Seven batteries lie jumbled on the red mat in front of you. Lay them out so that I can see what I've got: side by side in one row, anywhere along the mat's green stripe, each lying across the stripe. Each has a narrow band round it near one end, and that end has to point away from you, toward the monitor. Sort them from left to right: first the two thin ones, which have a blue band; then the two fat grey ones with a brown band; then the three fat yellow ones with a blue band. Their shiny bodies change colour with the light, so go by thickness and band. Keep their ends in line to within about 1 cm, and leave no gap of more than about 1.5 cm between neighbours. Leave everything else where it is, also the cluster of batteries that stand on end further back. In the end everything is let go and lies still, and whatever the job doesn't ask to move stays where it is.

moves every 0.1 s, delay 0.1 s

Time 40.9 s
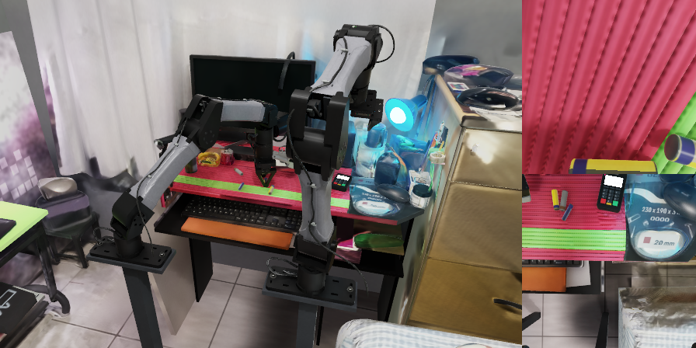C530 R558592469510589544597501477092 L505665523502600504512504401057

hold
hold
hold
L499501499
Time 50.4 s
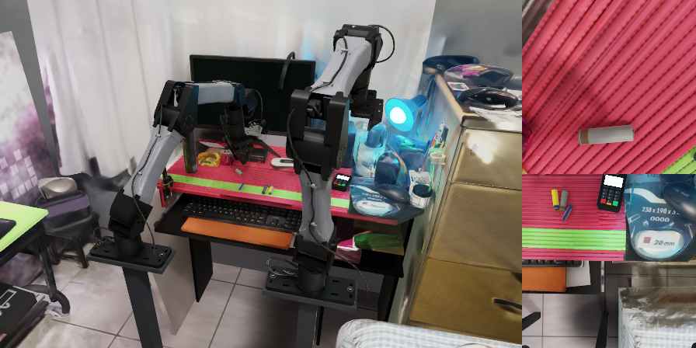C530 R558592469510589544597501477092 L482653540507599513549508413065

L496498501498491500500
L497496501500495500500
L498496502500496499500
L498495503500497499500
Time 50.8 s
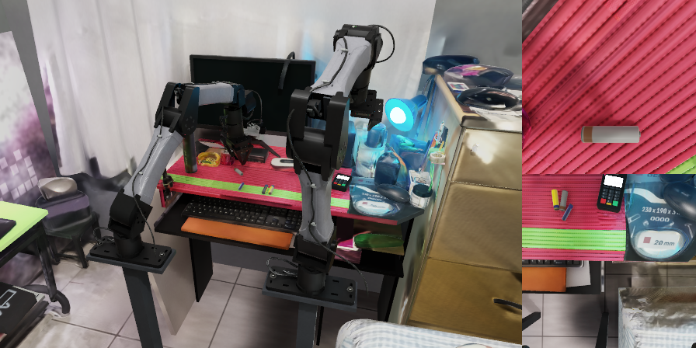C530 R558592469510589544597501477092 L481654540506599512556506418065

L499496503
L500496502
hold
L499502500
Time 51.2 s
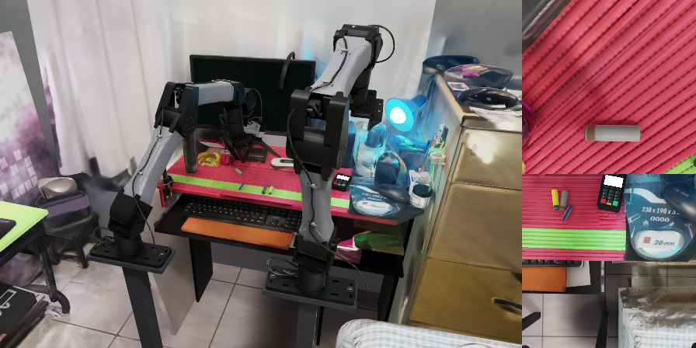C530 R558592469510589544597501477092 L482652541506599513558507419065

L499502500
hold
hold
hold
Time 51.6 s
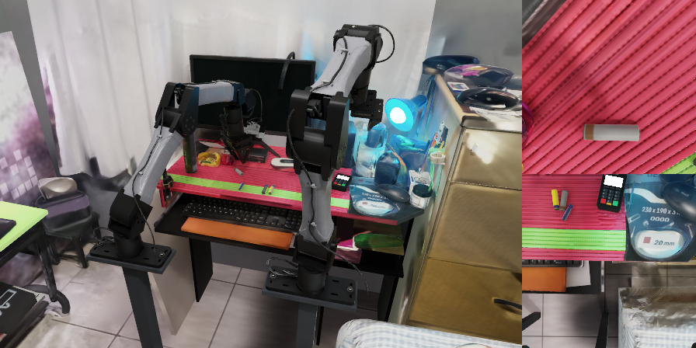C530 R558592469510589544597501477092 L482653540506599512558506419065

hold
L500509501499500501500
L499517500498500502500
L499526500496500502500
L500529501496500503500
L500526502497500502500
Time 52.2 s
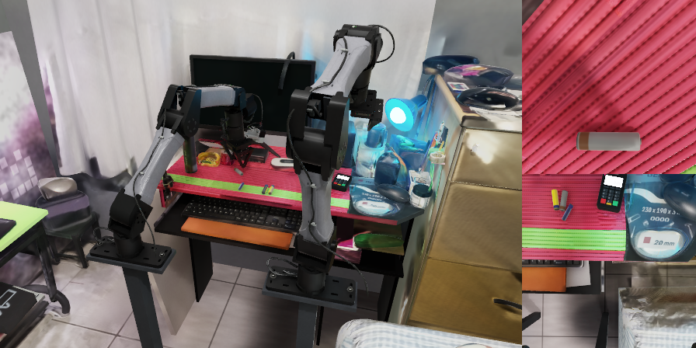C530 R558592469510589544597501477092 L481658540504600508558504419065

L501521503498500501500
L501513503499500501500
L502508504
L502505504
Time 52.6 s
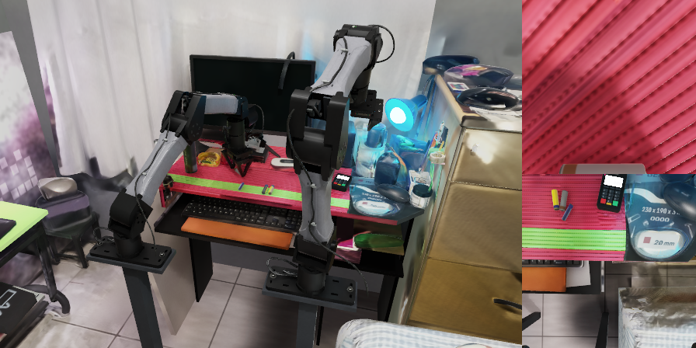C530 R558592469510589544597501477092 L481666539501600504558502418065

L501503503
L501502503
L501502503
L501502503
L501502503
L501502503
L501502503
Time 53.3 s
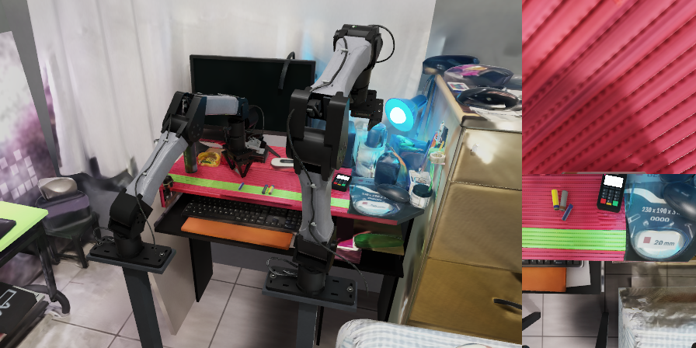C530 R558592469510589544597501477092 L481667540501600504558502418065

L500502502
L500502501
hold
L499502499
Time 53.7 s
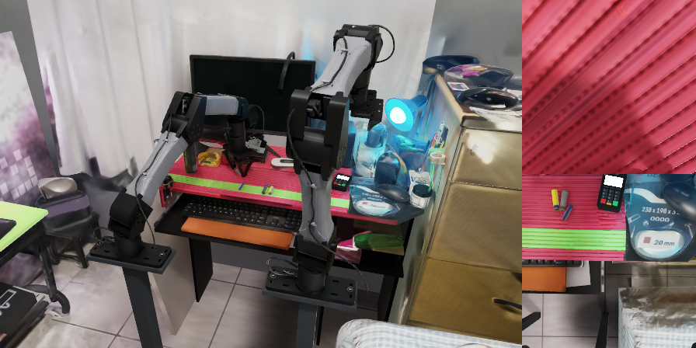C530 R558592469510589544597501477092 L482667540502600505558503418065

L499501499
L499501499
L499501498
L499501498
L498501499
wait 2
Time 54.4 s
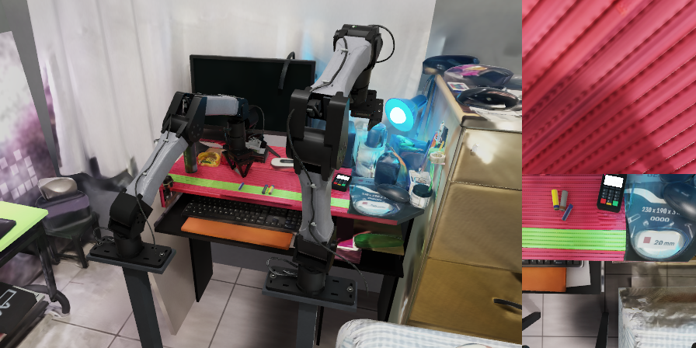C530 R558592469510589544597501477092 L481667540502600505558503418065

L499500499499500501493
L499500499499500501493
L499500500499500501486
L499500500499500501486
L499499500500500500486
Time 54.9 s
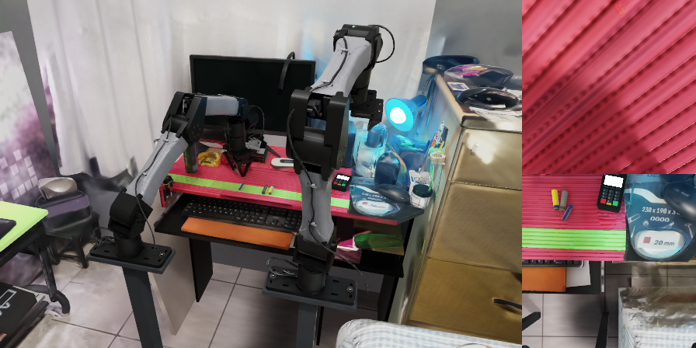C530 R558592469510589544597501477092 L482667540502600504558502418054

L499499499500500500486
L499499500500500500486
L499499500500500500493
L500499499500500500493
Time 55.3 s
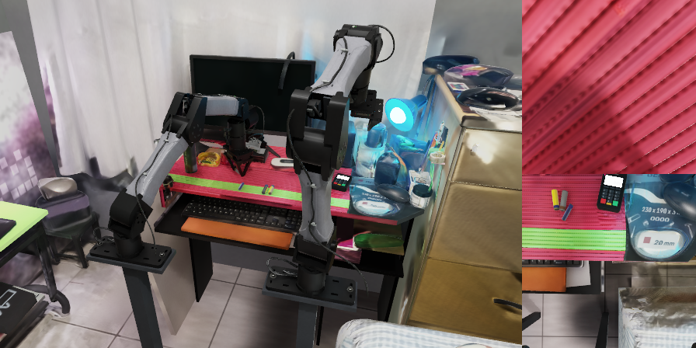C530 R558592469510589544597501477092 L482667540502600504558502418046

L500484500503500499493
L500468500505500497490
L500459500507500496490
L501451502508500495490
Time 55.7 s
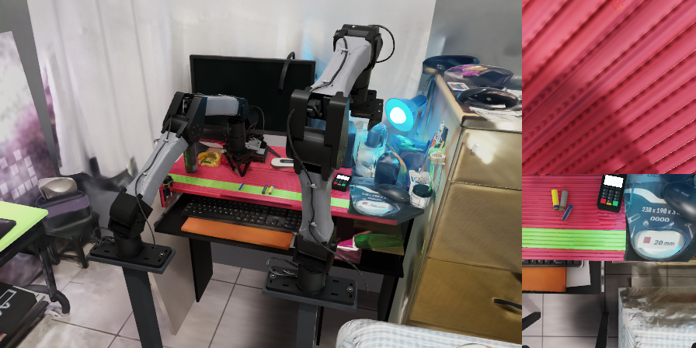C530 R558592469510589544597501477092 L481667539502600503558502418046

L507449495509509496490
L513453486509518497490
L526465458507543500490
L540476438507564502490
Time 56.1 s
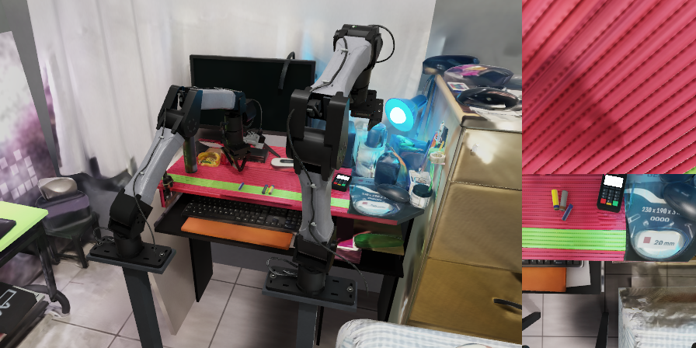C530 R558592469510589544597501477092 L480660536502600505552503415046

L549487435505570501490
L550493446505567499490
L533494475505545497490
L518494493504526496490
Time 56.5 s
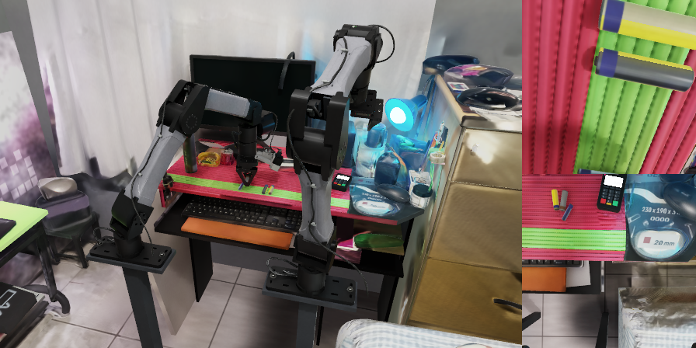C530 R558592469510589544597501477092 L491662514498600500493500400046

L510488505505513495490
L508487505504508495490
L507487504504506496490
L507487503504504496490
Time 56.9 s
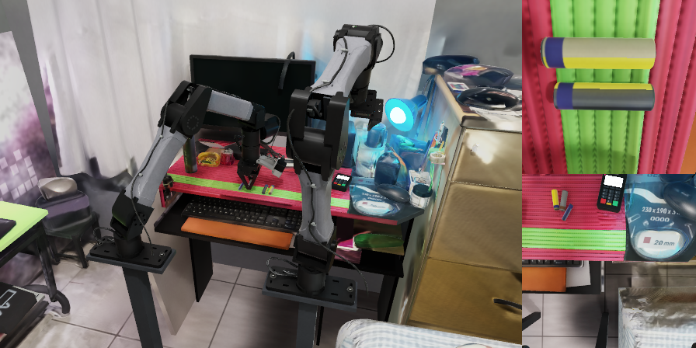C530 R558592469510589544597501477092 L493663513499600501479501402046

L507487503504504496490
L506487503503503496490
L505487502503503496490
L505488501503502497490
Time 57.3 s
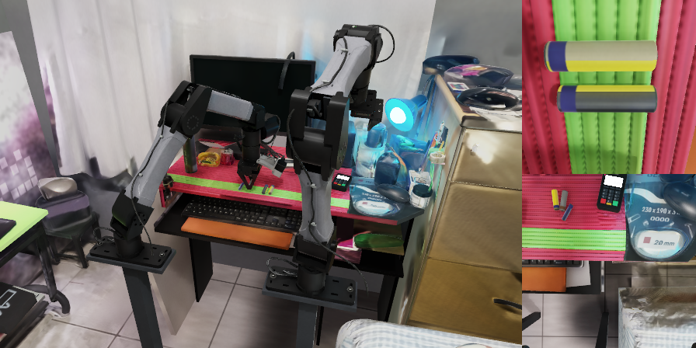C530 R558592469510589544597501477092 L493663514500600502477502403046

L504489501502501497490
L504492501
L502497499
L502500499
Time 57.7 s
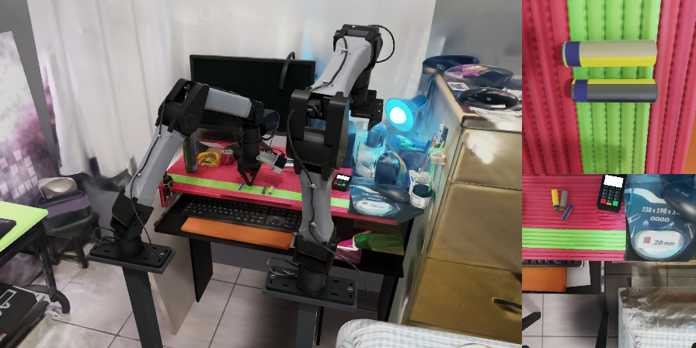C530 R558592469510589544597501477092 L494660514502600504476505403046

L502500499
hold
L501504499
L501508499498500501490
L501514499497500502490
L501519498496500503490
L501522498496500503490
L500525498495500503490
L499526498495499504490
L500525499495500503490
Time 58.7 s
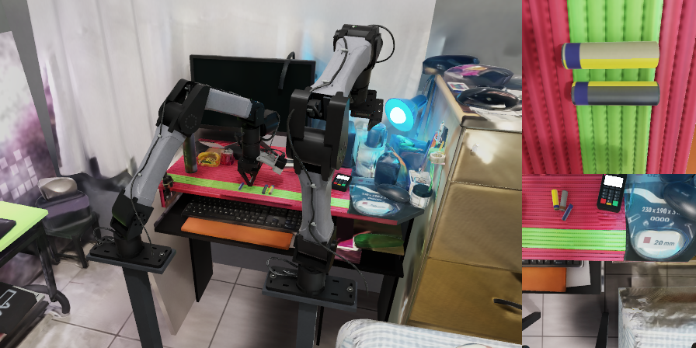C530 R558592469510589544597501477092 L494661514501600504476504403046

L501521499496500503490
L501518499497500502490
L501517499497500502490
L500517499497500502490
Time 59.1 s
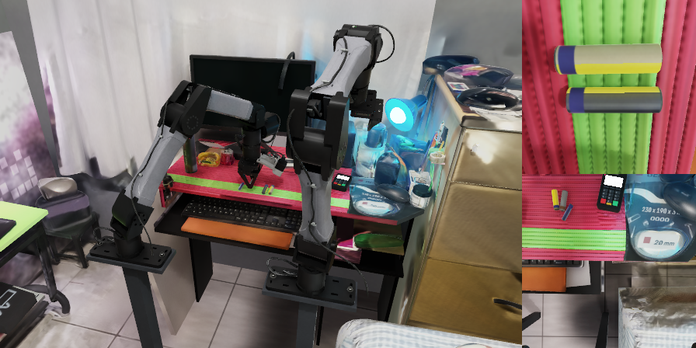C530 R558592469510589544597501477092 L494663514501600503476503403046

L500517499497499502490
L500515499497500502490
L501510499
L501503500
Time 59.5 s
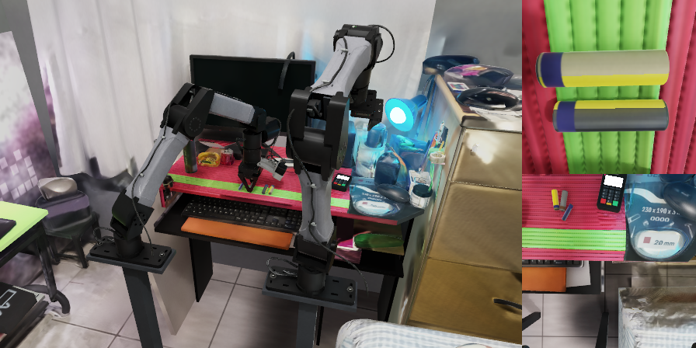C530 R558592469510589544597501477092 L494667514499600501476501403046

hold
hold
hold
L500500499500500500514
L500500500500500500514
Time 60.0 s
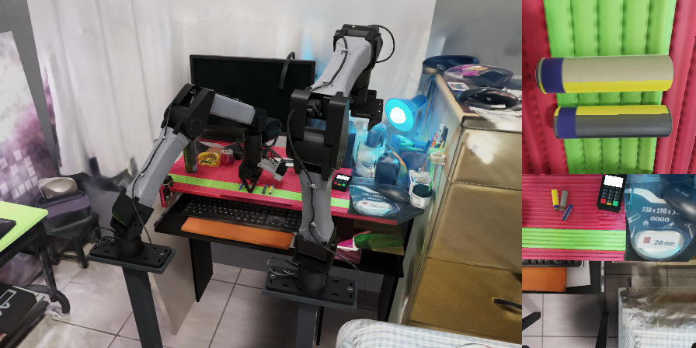C530 R558592469510589544597501477092 L494667514499600501476500403048

L500500500500499500510
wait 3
L500484500502500498500
L500468500505500495500
L500459500507500494500
L500451500508500493500
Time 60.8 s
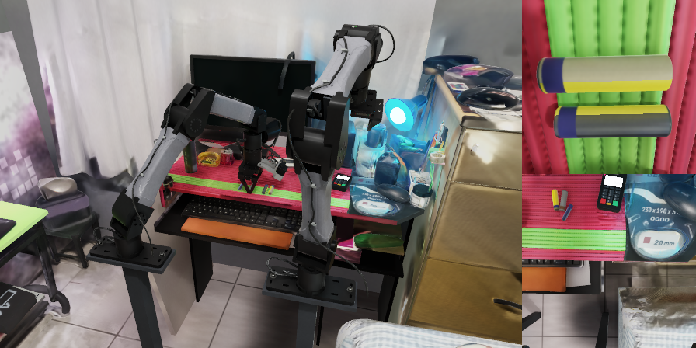C530 R558592469510589544597501477092 L494666514500600501476501403059

R498504505499498499493 L498452500508498493500
R496508509498495498493 L495460498506496495500
R491519521494489496486 L486463493505490496500
R489530531492484494486 L479461490504483497500
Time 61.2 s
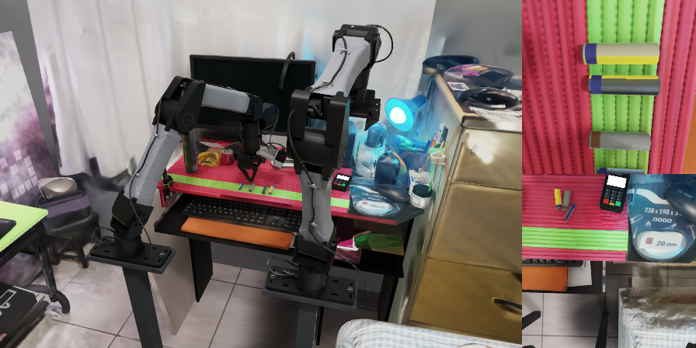C530 R556592470508589544598501480083 L495655515506600508477509403059

R487544543489478491486 L470450488506475496500
R487551549488474489491 L463440489508468494500
R488557555488470488495 L450433488508461493500
R489560558489467488500 L440430488509456493500
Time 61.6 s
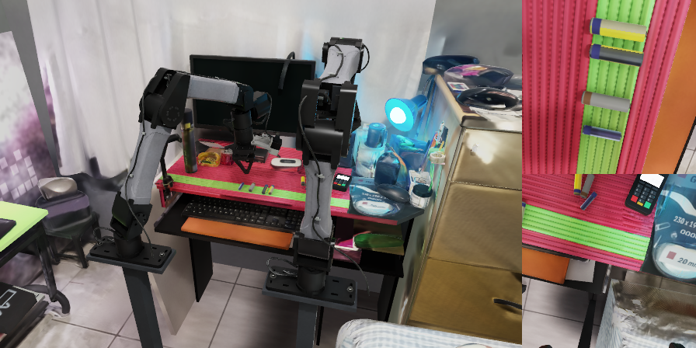C530 R550605482504594534600495504066 L489643511510599513498513401059

R490565557489465488500 L432430487508452492500
R490566556490463489500 L428433484508450492500
R492563553492463490500 L423436483507450490500
R494557553494464492500 L420440482507450489500
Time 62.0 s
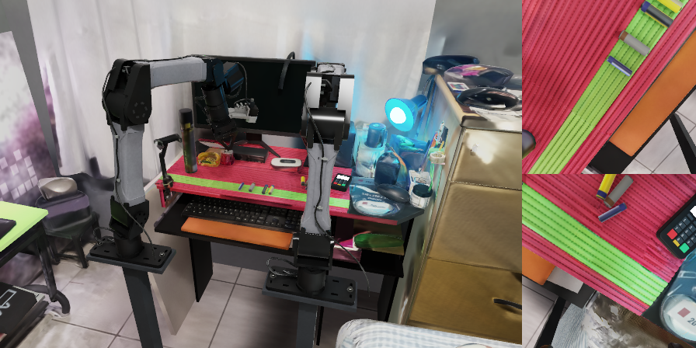C530 R546625496502598521593491535066 L475623509513596524536518408059

R496547548496467493500 L419445483506453488500
R496541543497470495500 L421450482506455487500
R497530530498476496500 L427457483505460487533
R497522521498481497500 L433459484505465487533
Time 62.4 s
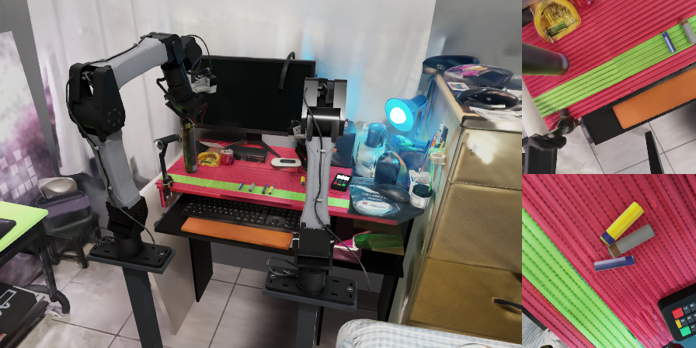C530 R544645512501599513575491565066 L448603505511592538580515441067

R498512512499488497500 L445462486506472487517
R498506508499492498500 L454465487507477487500
R498504504499495498500 L469473487506484489500
R499504503499497499500 L479478488505489491500
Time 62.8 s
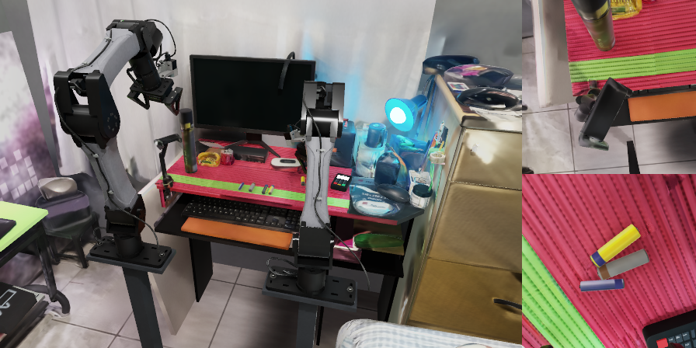C530 R544648516501599514567489573066 L429594503508589544595506470091

R499506501498498499500 L491483490505495494500
R498506501498498499500 L497486492505497496500
R499505501 L499488493505499498500
R499503500 L499488493505498499500
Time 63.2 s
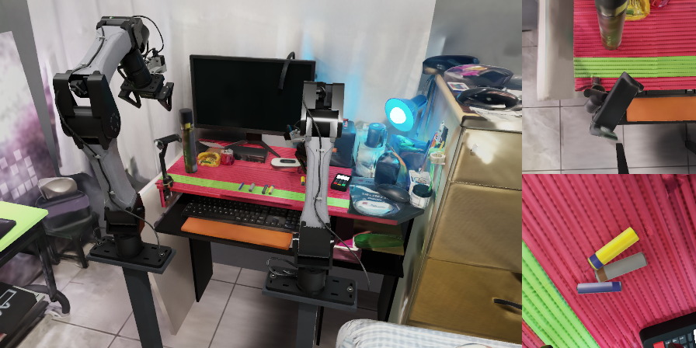C530 R544649516501599513566489574066 L426592502511589545597501475091

L498488493505498499500
L498488494505498499500
R500500498 L498489495505498500500
R500500498 L498493497503499500500
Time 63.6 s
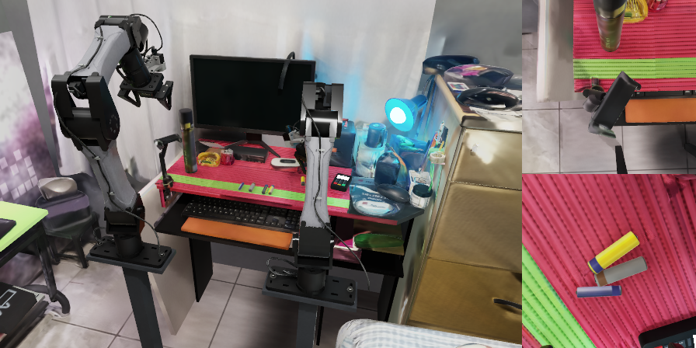C530 R544649517501599513565489575066 L426591501511588547597501475091

R500500498 L498497500
R500500498 L498500501
R500501497 L499501501
R500501497
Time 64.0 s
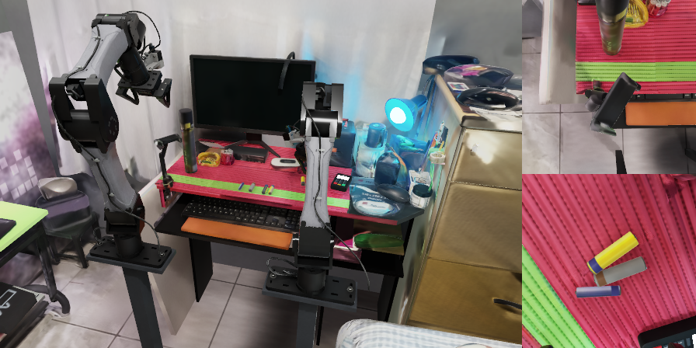C530 R544649517501599513565489575066 L426589500511586549597501476091

R500501497
R500501497
R500501498
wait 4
R500511499497500500493
R500522499495501501493
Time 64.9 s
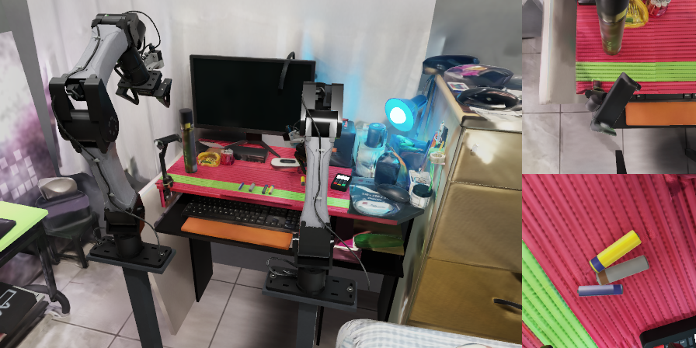C530 R544649516501599513565489575064 L426589500511586549597501476091

R500533499493501501495
R499537500492501501500
R500532502494501501500
R500525505496501500500
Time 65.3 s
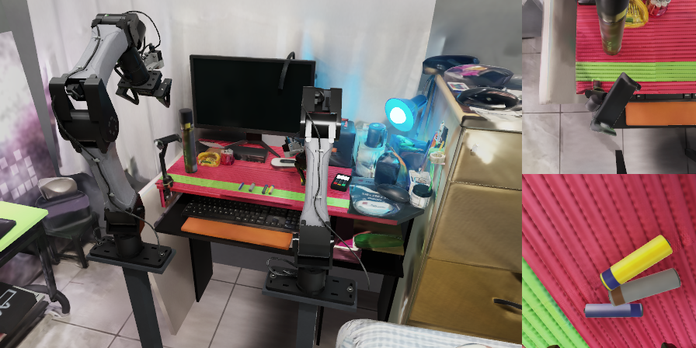C530 R543660515500600503565498576058 L426589500511586549597501476091

R500515506498501500500
R501509507
R500506506500501500500
R500504505
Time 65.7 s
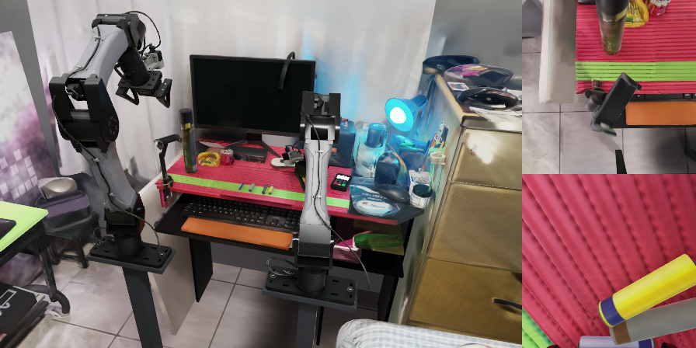C530 R544666515500600498565501576058 L426589500511587549597501476091

R500503505
R500501503
R500501503
R500501503
R500501503
R500501503
R500501503
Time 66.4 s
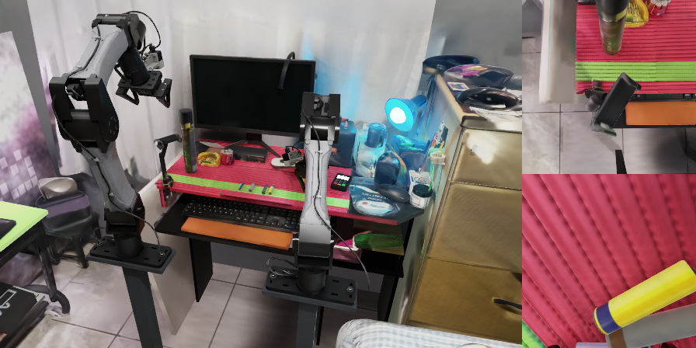C530 R544667515500600498565501576058 L426589500511587549597501476091

R500501502
hold
hold
hold
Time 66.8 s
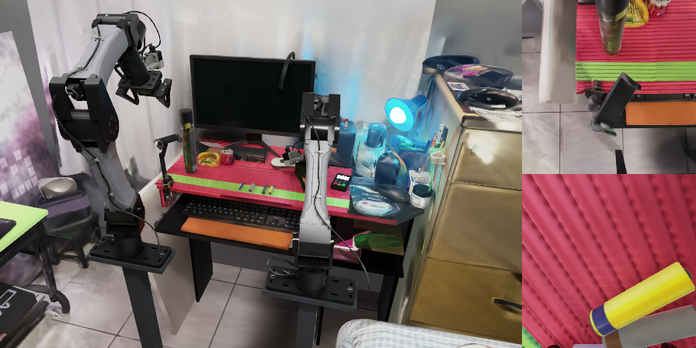C530 R544667516500600499566501575058 L426589500511587549597501476091

R500501501500500500493
R499501500500500500493
R499501500500500500486
R499501499500499501486
R499501499500499501486
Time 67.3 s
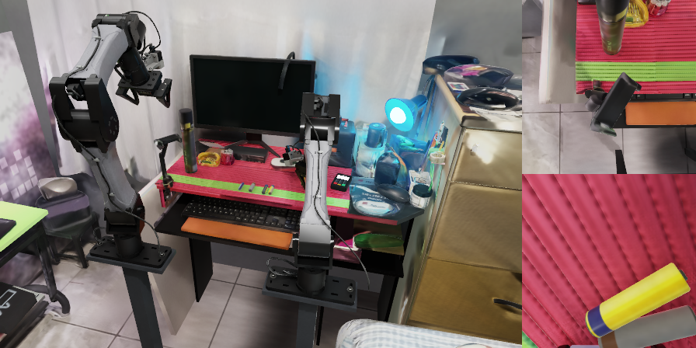C530 R544667516501600499566500575044 L426589500511587549597501476091

R499501499499499501486
R499501499499499501493
R499500499500499501493
R499484499503499500493
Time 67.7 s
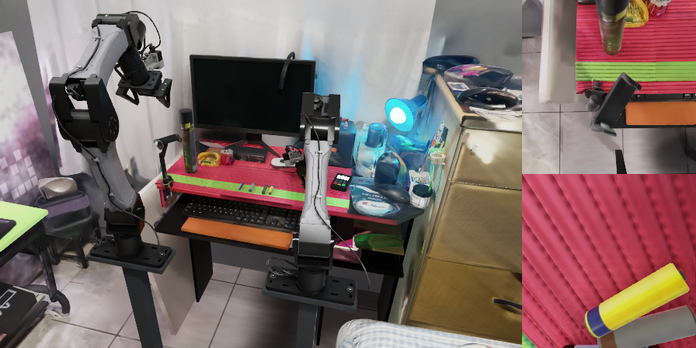C530 R544667516501600499566500575041 L426589500511587549597501476091

R499469499507500500490
R499460499509500500490
R499451500510500499490
R494451505511498499490
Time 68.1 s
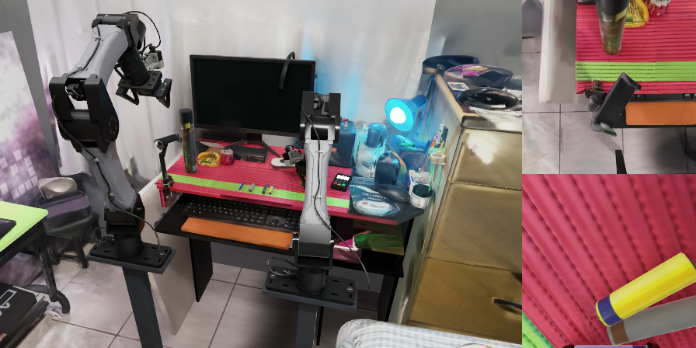C530 R544665515501600500566500575041 L426589500511587549597501476091

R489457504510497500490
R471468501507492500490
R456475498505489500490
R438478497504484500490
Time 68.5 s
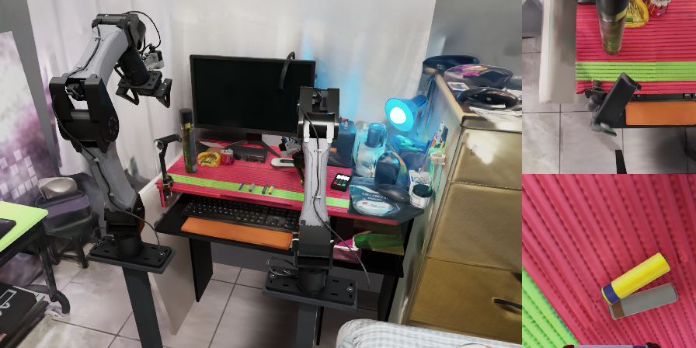C530 R539658517501600506563495578041 L426589500511587549597501476091

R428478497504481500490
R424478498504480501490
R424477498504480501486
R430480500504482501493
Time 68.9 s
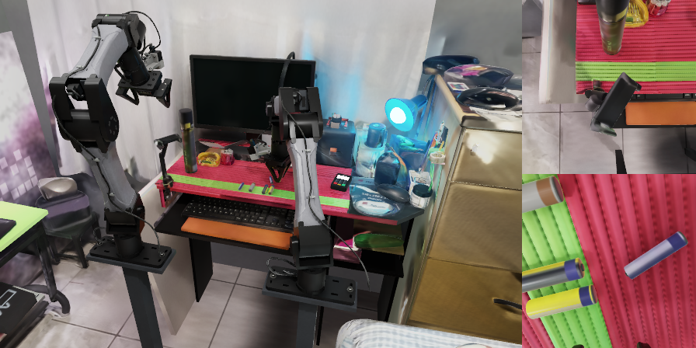C530 R514658515500600506544495589028 L426589500511587549597501476091

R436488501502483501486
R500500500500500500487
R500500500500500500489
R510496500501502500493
